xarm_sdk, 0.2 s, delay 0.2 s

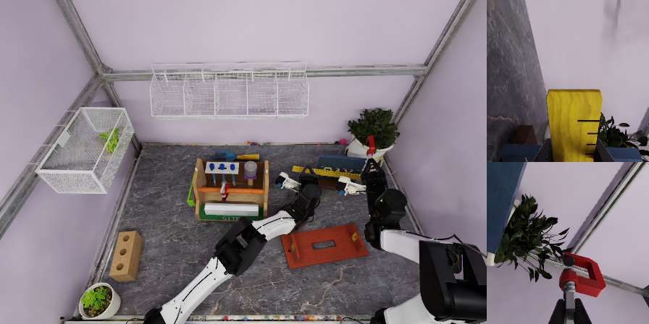R 455 -348 235, 98 -13 14, -6 49 87, 5. L 532 -175 94, 98 -19 -6, 5 -5 100, 27. Camera -60 60 872, 64 1 -77, 0 -100 -2
right.set_servo_cartesian([455.1, -347.9, 234.8, 81.0, 28.3, 78.2])
right.set_gripper_position(52)
left.set_servo_cartesian([531.8, -175.2, 93.8, 93.4, -2.4, 78.8])
left.set_gripper_position(260)

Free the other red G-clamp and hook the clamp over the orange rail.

right.set_servo_cartesian([445.8, -342.3, 279.3, 87.2, 26.3, 82.1])
right.set_gripper_position(0)
left.set_servo_cartesian([493.3, -175.3, 134.8, 90.6, 0.2, 78.8])
left.set_gripper_position(130)
